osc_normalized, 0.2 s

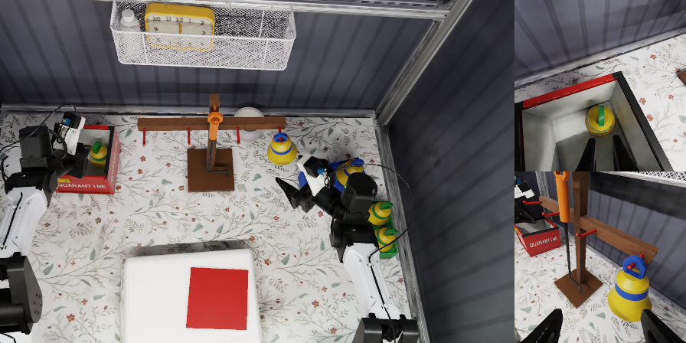R 449 -223 249, 73 64 -25, 68 -73 12, 75. L 563 278 140, 70 -30 -64, -38 -92 2, 17. Camera 2 -2 1205, 42 -13 -90, -6 -99 12

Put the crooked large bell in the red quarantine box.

[0.031, -0.036, -0.004, -0.024, -0.012, -0.068, -0.63, 0.001, 0.002, -0.004, 0.000, 0.000, 0.000, 0.64]
